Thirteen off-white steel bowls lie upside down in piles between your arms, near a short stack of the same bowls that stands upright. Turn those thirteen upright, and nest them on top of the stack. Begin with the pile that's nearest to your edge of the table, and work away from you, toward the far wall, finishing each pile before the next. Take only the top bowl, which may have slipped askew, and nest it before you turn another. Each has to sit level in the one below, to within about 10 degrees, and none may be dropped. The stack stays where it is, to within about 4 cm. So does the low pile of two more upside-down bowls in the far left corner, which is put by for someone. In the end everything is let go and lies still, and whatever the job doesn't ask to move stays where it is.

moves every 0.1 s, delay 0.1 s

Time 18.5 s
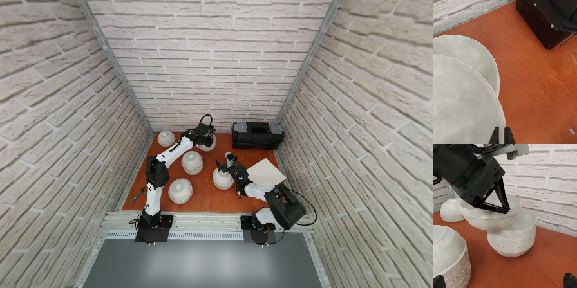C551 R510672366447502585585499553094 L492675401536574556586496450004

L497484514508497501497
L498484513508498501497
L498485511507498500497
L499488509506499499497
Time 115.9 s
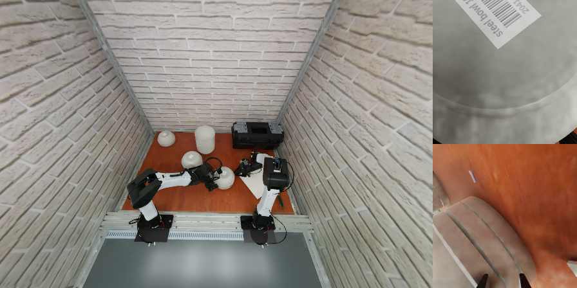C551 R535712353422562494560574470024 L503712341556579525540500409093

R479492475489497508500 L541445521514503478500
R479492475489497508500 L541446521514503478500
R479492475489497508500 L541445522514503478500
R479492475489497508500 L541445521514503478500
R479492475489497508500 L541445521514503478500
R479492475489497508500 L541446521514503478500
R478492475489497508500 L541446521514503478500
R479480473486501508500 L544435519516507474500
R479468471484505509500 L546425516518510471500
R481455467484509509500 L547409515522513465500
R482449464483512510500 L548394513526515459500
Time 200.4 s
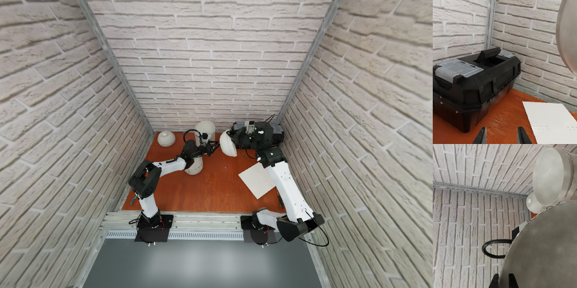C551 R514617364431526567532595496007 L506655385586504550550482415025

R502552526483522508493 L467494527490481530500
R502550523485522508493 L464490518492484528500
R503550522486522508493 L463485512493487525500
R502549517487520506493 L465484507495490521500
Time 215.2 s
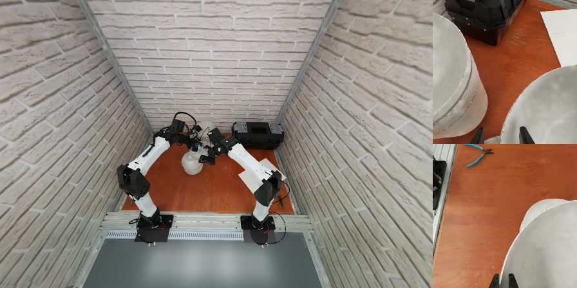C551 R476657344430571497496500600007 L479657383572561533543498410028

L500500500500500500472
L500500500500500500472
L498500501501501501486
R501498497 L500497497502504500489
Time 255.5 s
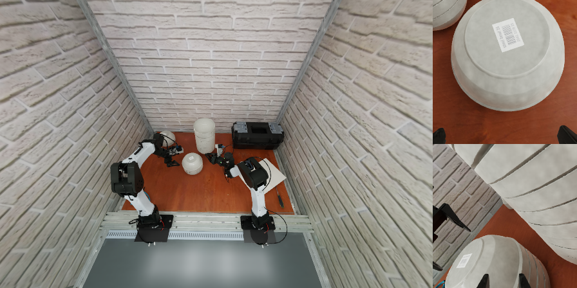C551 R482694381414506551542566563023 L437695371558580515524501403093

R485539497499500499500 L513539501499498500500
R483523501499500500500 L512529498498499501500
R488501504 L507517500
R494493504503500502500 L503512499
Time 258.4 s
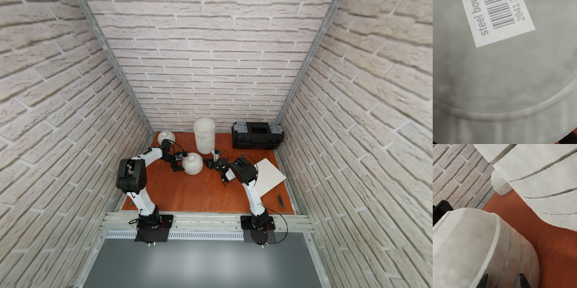C551 R476706380414508550542567562023 L442707370556582513523500403093

R473495471501485501500 L531482502505508487500
R474495471501485501500 L530482502505507487500
R474496471501485501500 L530482502505507487500
R474495471501485501500 L530482502505507487500
R474495471501485501500 L530482502505508487500
R474495471501485501500 L530482502505508487500
R474496471501485501500 L530482502505507487500
R474496471501485501500 L530482502505507487500
R474475469502480507500 L534466501504506484500
R474454466503474514500 L538449499504505482500
R477441461500467517500 L543433496505505477500
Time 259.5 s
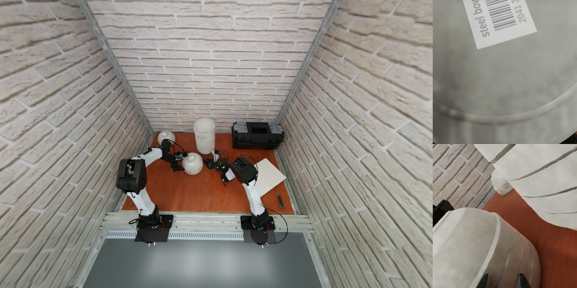C551 R476705380413507549539569561023 L443707370556582512524498403093

R480430457499463519500 L547417494508506473500
R486420456497461518500 L553402496516507467500
R491412454496461517500 L558394497522509462500
R494411453495463515500 L560390495525511458500
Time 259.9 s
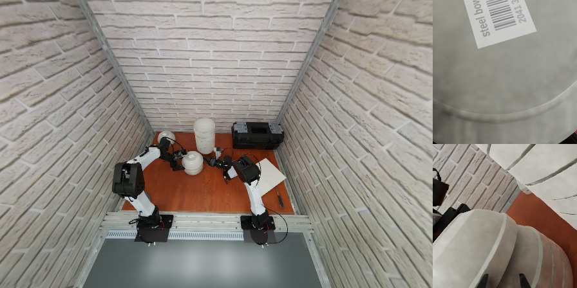C551 R479691378406494534516579559023 L447693367563576516527498404093

R495416450493463512500 L560392490525512456500
R495426449490466508500 L559394486525514456500
R496434450487468505500 L557392484527516456500
R496443454482472503500 L555388482530517458500
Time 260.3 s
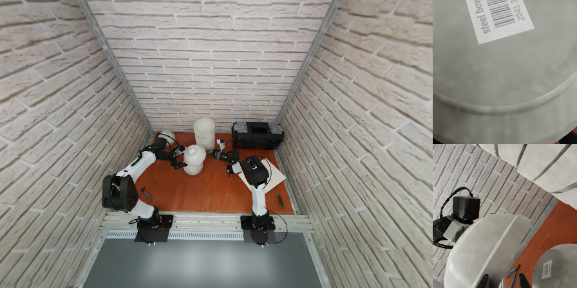C551 R484666374404479520493584554023 L455677364578557526530503405093

R495451460477476501500 L553384480533518459500
R493462467473481499500 L549384479534518462500
R492471473470485498500 L545383477536519464500
R487485476466488496500 L541389481535518467500
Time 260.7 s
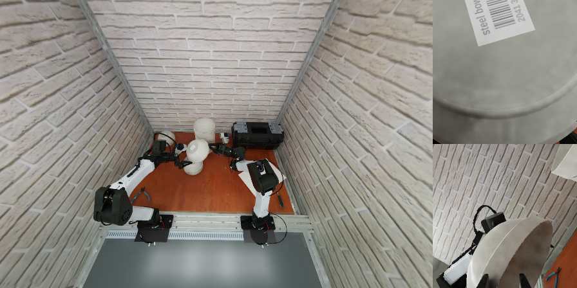C551 R489644369406470517479588543024 L465663361589533531531505405093

R483497479462491495500 L538393483534517469500
R481511489456496494500 L534389483536517470500
R480524496452501494500 L529384482539517470500
R477536507448507494500 L523390488538517472500
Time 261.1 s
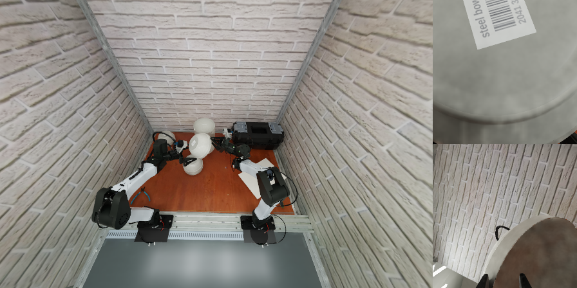C551 R492626367412463528470592527024 L473651362595512528528505404094

R475549517445512494500 L518396492537517474500
R471564522444514493500 L512407500534516478500
R470575526445515491500 L508413506533515481500
R465582521452509488500 L504418509533511484500
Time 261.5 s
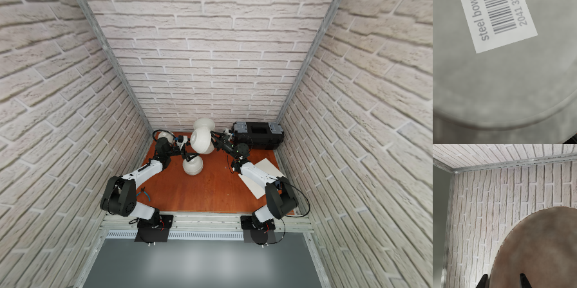C551 R491619370424462553459591506024 L477647368598497518518501402094

R460589514458502485500 L499422508532506487500
R463593509464497482500 L498424499531502489500
R466595506468494480500 L498426494530500490500
R468597504470491478500 L499427490529498490500
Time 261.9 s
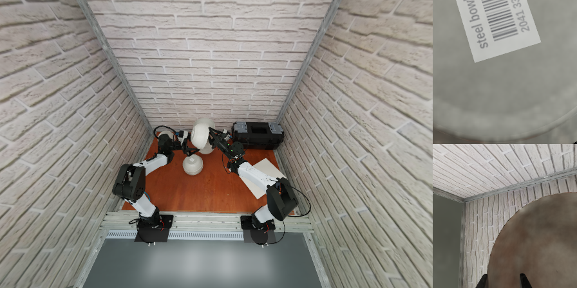C551 R489617373432463563451587499024 L477645373599493511511501401094

R469597504471491477500 L499427490530497491500
R469597503471490477500 L499427491530497491500
R468598503471490477500 L499428491531497491500
R468600503471490476500 L499431490530497491500
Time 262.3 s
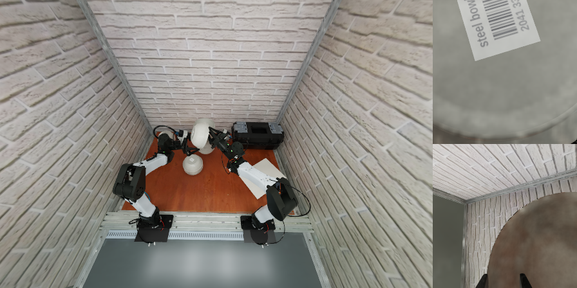C551 R489615373433461563450587500024 L477644373599492510510502401094

R467603504470490475500 L499434490529497491500
R467604504470490475500 L499435490529497491500
R467604504470490475500 L499436490529497491500
R467604504470490475500 L499436490529497492500
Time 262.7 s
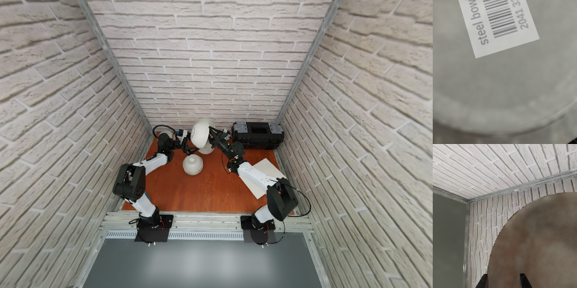C551 R490615373433461563449586500024 L477643373599492510510502401094

R467605504469490475500 L499437490528497492500
R467605504469490475500 L499437490528497492500
R468603505469489475475 L499437490528497492500
R470600505469489475475 L499437490528497492500
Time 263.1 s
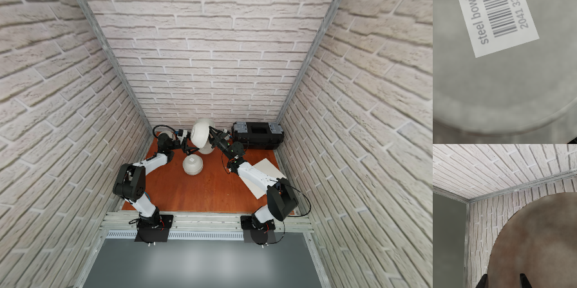C551 R490613373434459563448585501010 L477643373599492510510502401094

R468604506468489473490 L500437490528496491500
R467605506468488473500 L500438490528496491500
R475574507477492480500 L497451495523496493500
R484542506487495487500 L494464499518496495500
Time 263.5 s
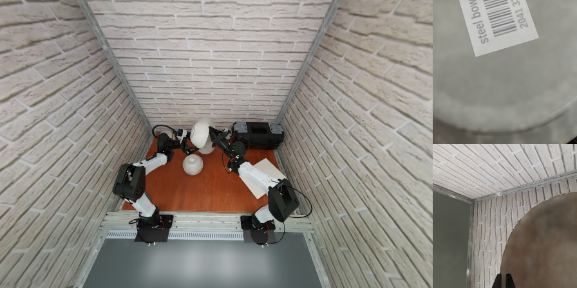C551 R491612372434459563448585501003 L477643373599491509510503401094

R494511499497498492497 L488479502513497496500
R504480492507500497497 L483493504508497498500
R500475481516496487497 L470500513506495498500
R496473472523492477497 L459509522503493499500
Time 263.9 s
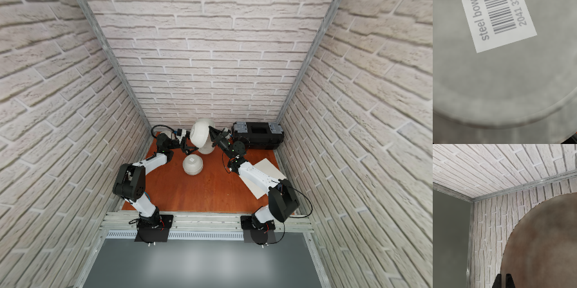C551 R490611372433459562450586503003 L475641373599490509510506401094

R490475463531488468498 L452514545497487502500
R486478456537485463498 L450515564491482505500
R484482453541484463498 L461508561491483508500
R484487453543484463498 L470506554491484509500
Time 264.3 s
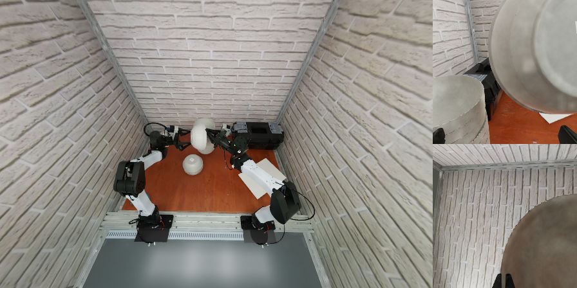C551 R485613366414474544481596519003 L460641388597493523524505403094

R485496455543485464498 L477512541489487511500
R485503457542485465498 L479518535488488512500
R487509459541485466498 L481521524487490514500
R486513459540484467498 L483522515487491516500
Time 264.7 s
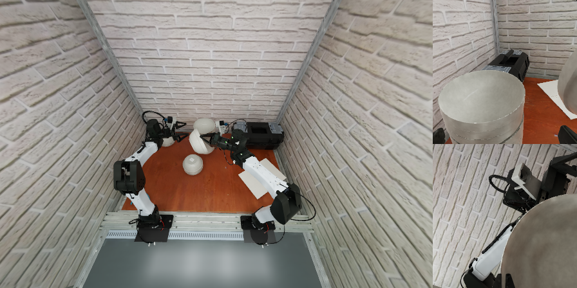C551 R478619356403498525511587548003 L455638399594504535535503406094

R487521463539484467498 L486522502487494517500
R488530469537485466498 L488523493486496518500
R489541474536484463498 L491524480485499519500
R491547477536484462498 L494524471485501520500
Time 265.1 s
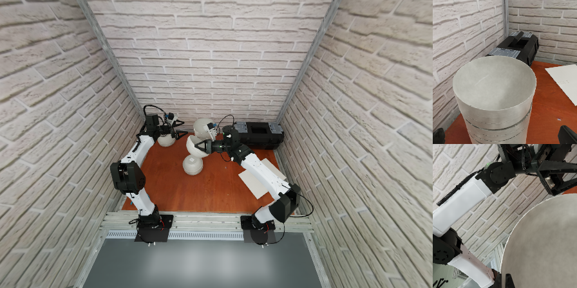C551 R471629347404526512526561575003 L453638398590521538539502408094

R493547480537484462498 L500522458485505522500
R496546482537483462498 L503518448486507523500
R499538486535484465498 L516513442489509521500
R500531490533484468498 L525509440491510518500
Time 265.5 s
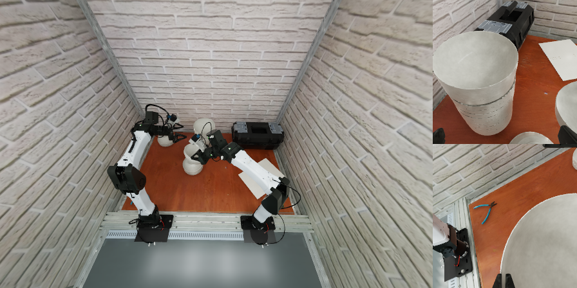C551 R466647340419559507527526592003 L455641387585543531535500406094

R500518492527487477498 L530506450495509512500
R498506493520490485498 L532501462499507505500
R500494497514494493498 L518502479500504502500
R502485501510496499498 L507505492
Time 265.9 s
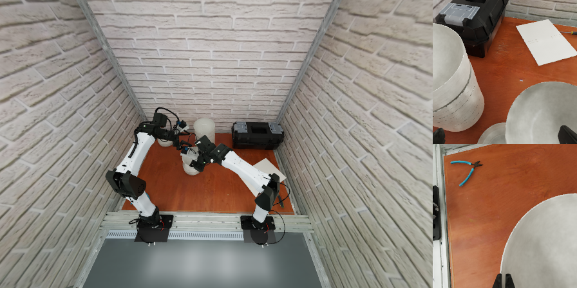C551 R464658336433574509519505598003 L467642372583552521525499403094

R503481503508498502498 L499503501
R502480503507498503498 L497502502
R502479502506498503498 L497502502
R502479502506498504498 L497502501
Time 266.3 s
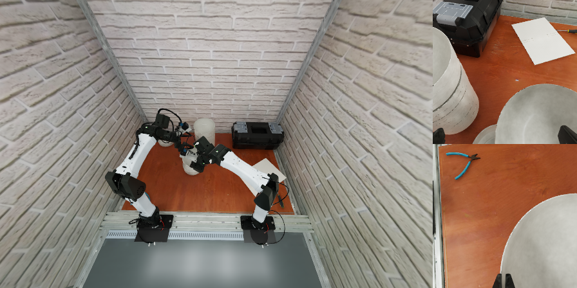C551 R465658337435575511518502598003 L467642372582553521525499403094

R501481501505499504498 L498501501
R502486501503499503498 L498500500
R502488500502500503498 L499498500
R502488500502500503498 L499498499
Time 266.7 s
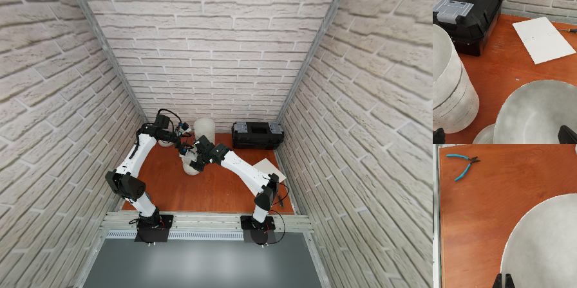C551 R464655337433574512517499599003 L467643373582553521525499403094

R502491499 L500497499
R501494499 L500497498
R500498499 L501497498
R499500500 L501497498
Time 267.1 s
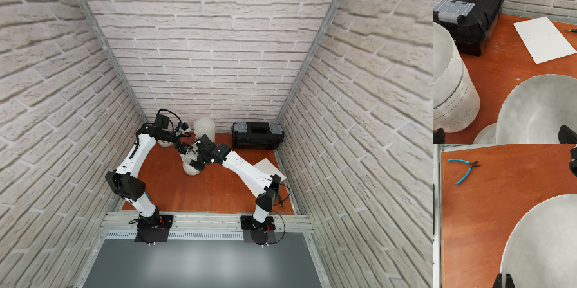C551 R465653337432572513517498599003 L466643373582553521526499403094

R499501501 L501498498
R499502500
R498502500
R498502500
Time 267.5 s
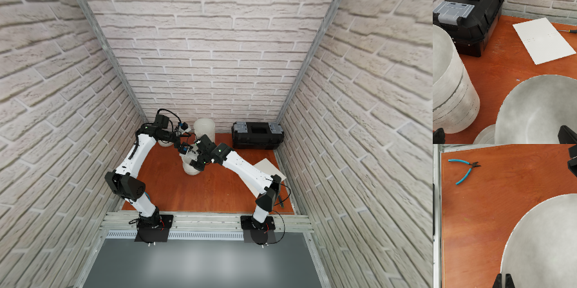C551 R465652337432572513517498599003 L467642372583552521525499403094

R499502500
R499502500
R499502500
R499502500
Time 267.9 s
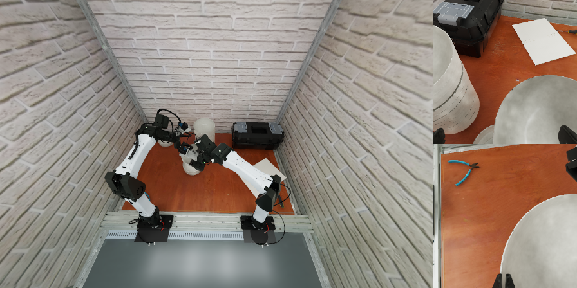C551 R465652337431572513516497599003 L467642372583552521525499403094

R500502500
R500502500
R500502499
R499502499 L502505505501499504460
R500502500 L503510510502498508460
R500502500 L508517513503498507460
R500502500 L513523515503498505473
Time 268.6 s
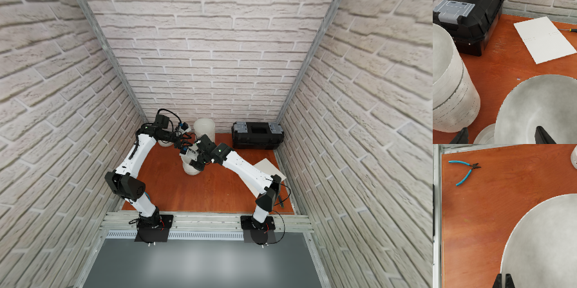C551 R465652337431572513516498599003 L467643373581554522526501403045

R500502500 L513529514502499503483
R500503500 L511532511500498503500
R500502500 L507524509500498503500
R500502500 L506517507500499503500
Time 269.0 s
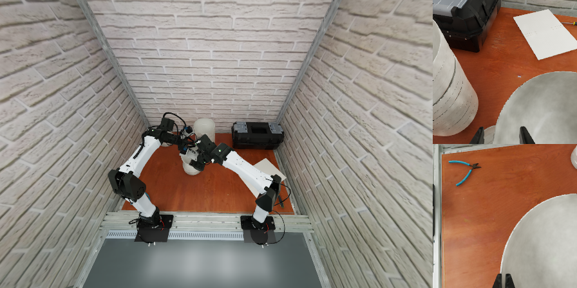C551 R465652337431572513516498599003 L471652374580556520525499403028

R500503500 L503509506
R500502500 L502508506
R500502500 L501509505
R500502500 L501509505
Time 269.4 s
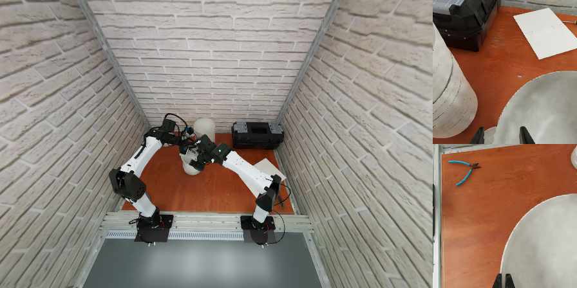C551 R465652337431572513516498599003 L471652374581555521525500403028

R500502500 L501509505
R500502500 L501508505
R500502500 L501507504
R500502500 L500507504
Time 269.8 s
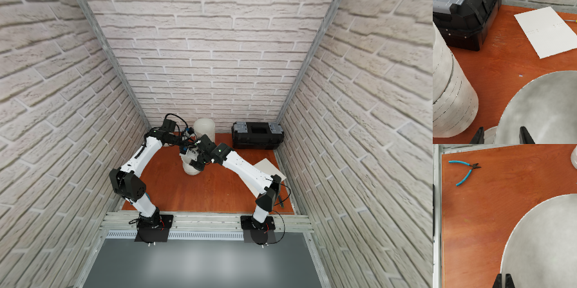C551 R465652337431572513516498599003 L472653374580556522525501403028

R500502500 L500506503
R500502500 L500506503
L500504501
L500502500
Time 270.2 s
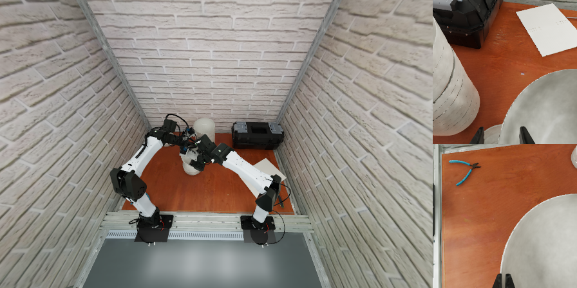C551 R465652337432572513516498599003 L471654375579557522526501403028

hold
hold
hold
L500499500500500499472
L500499500500500499472
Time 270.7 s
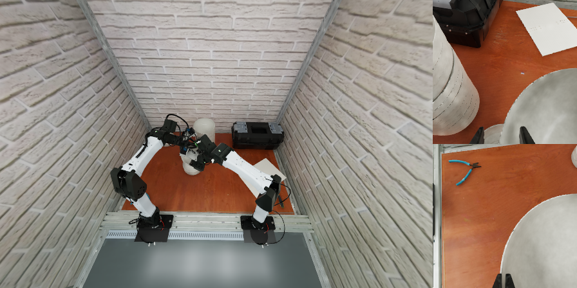C551 R465653337432572513517498599003 L472654375579557521526501403011

L500499500500500500489
L500499500501500500493
L500499500501500500493
L499499500501500500493
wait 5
L500498500
L500498500
hold
L499498500
L500498500
L500498500
hold
hold
L500498501
L500498500
L500498500
hold
hold
hold
hold
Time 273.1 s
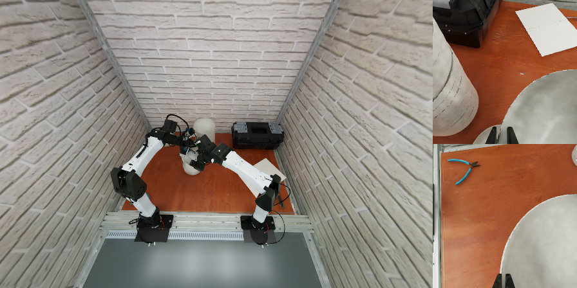C551 R465653337432572513517498599003 L472655375579557521526501403008

R503498498499500499522
R506496496498500497522
R511488494497500496516 L501497499
R517485491496499494500 L502495497499501497493
R518477492495499497500 L502493499499499497493
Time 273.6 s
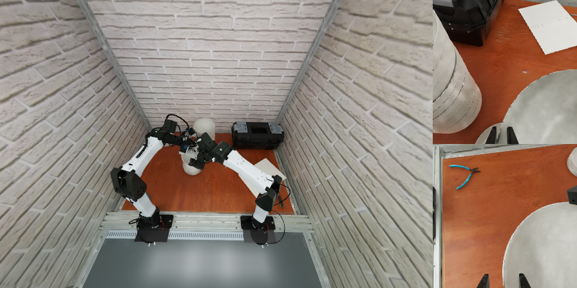C551 R465645337430569515516496599023 L471655376578558523527502404008

R518473493495499499500 L502492500498498496493
R515469512495504512500 L489478509498485495493
R511469529495508523500 L477465517498472494493
R517475551495511531500 L466454521501458493493
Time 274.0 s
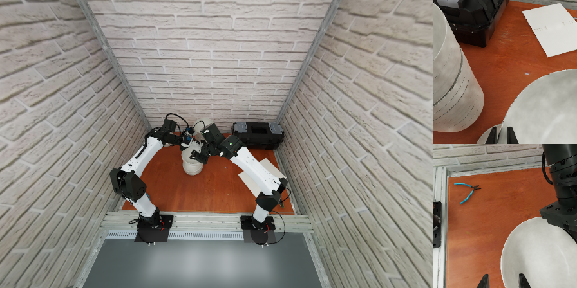C551 R471631341422560519521497598023 L470652378576557530536501407008

R520469564498512537500 L459448525503449491493
R529467567502510538500 L458452524502444491493
R536468565506507537500 L460458525502443490493
R547474553510504533500 L471463528501446491493
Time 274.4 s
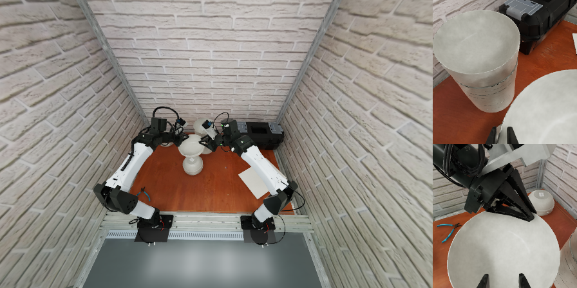C551 R483625365411531534538506592023 L457636382554552566576503435008

R554478544513501530500 L481463529501450492493
R561485529516499525500 L496460544502465493493
R564489519518498520500 L507465558502479495493
R563502508517499514500 L512485564500489497493
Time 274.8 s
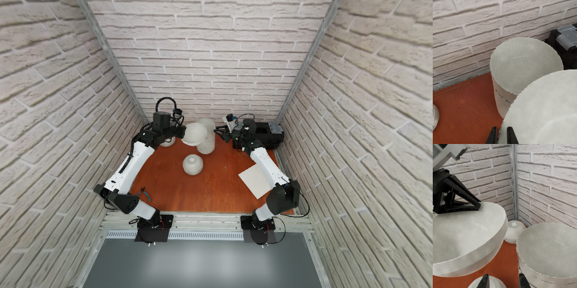C551 R505624381410502544544505590023 L457622392532546583593500464008

R560511502516500510500 L515503561498494499493
R543527502508500506500 L511511547498497499493
R529538506501501504500 L509507538500498498493
R511531505498500502500 L503502522501498498493
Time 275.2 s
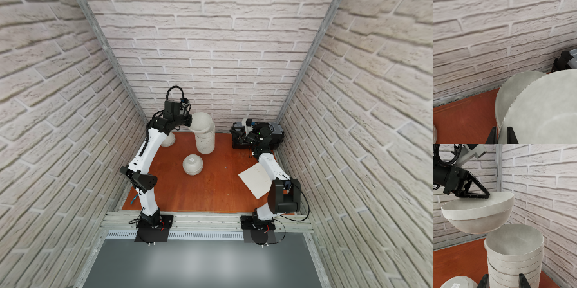C551 R524628383413489547548496588023 L463624409529547583594500467008

R503527506495500501500 L499497514502498497493
R501520506494500501500 L497497508501498498493
R500517505493500501500 L497497507501498498493
R500519506492500501500 L498497507501498498493
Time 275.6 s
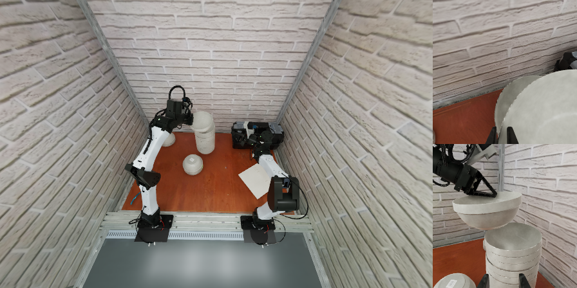C551 R524630383412488545546493588023 L463623410529547584595500467008

R500520507491501501500 L498499508501498498493
R501520507491501501500 L498501508
R501516506493501501500 L499502506
R501509504495501501500 L500501504
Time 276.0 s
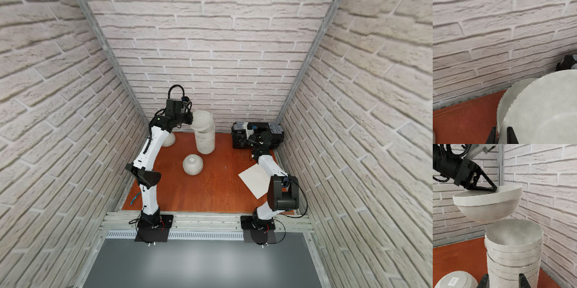C551 R524634384412490546546498589023 L462623412528546584595499469008

R501503502497501501500 L501498502
L501496500
L501496500
L501496500
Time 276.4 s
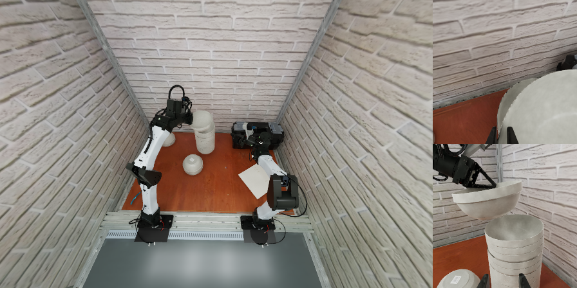C551 R524635384412490546546501589023 L462624412528547584595498469008

L501497500
L501497500
hold
hold
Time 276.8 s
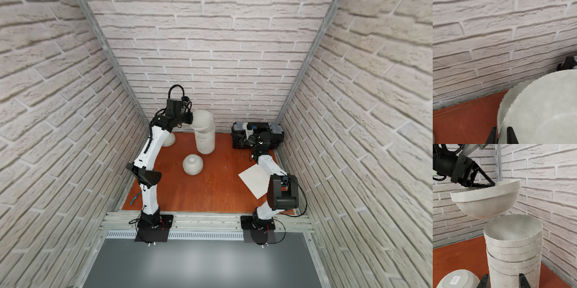C551 R524635385412490547547501588023 L462623412528546584595498469008

hold
L499504509501493499493
L497509519502487499493
L497519525500484500493
L501528525498484501493
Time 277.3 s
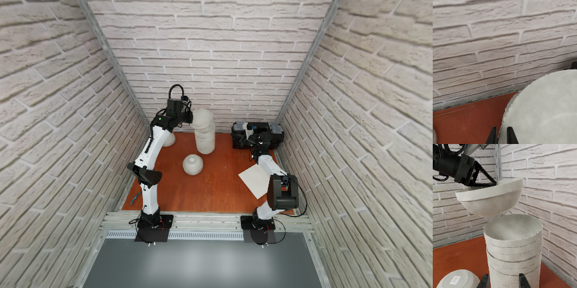C551 R524635385412490547547501588023 L461624417521544587597498478008

L503533518496487502493
L502532512495490502493
L501525507497493501493
L501523506499495501493
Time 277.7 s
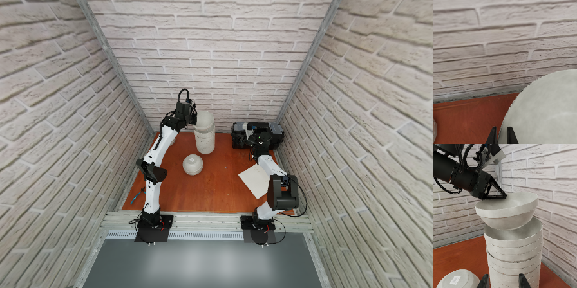C551 R524635385412490547547501588023 L462633422512548587599499488008

L502526505498497501493
L501521501
L500509498500500500493
L497507496499499501493
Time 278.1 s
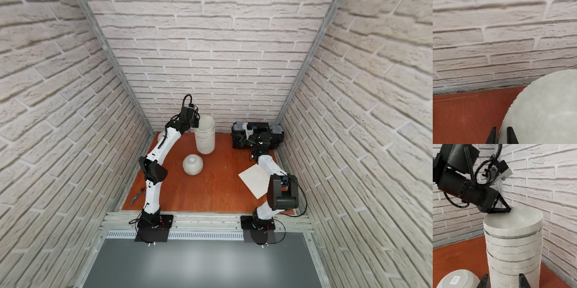C551 R524635385412490547547501588023 L464644424510551585599500489008

L496502494
L496502494
L495502495
L495502495
L495502494
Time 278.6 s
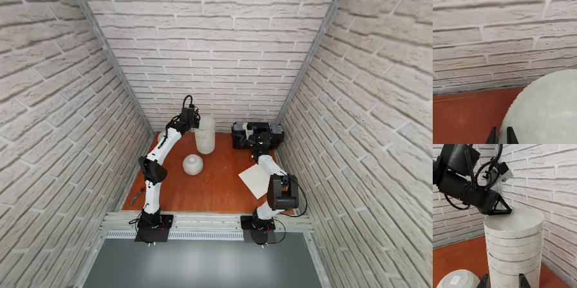C551 R524635385412490547547501588023 L464644424510551585599499489008

L495502495
L495502495
L496502496
L497502496
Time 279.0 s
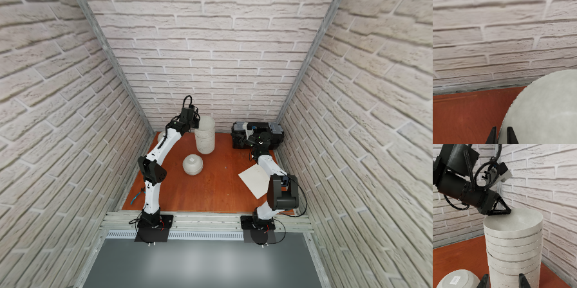C551 R524635384412490547547501588023 L463645424510551586599499489008

L497502497
L497502497
L497502497
L498501498
L499501498
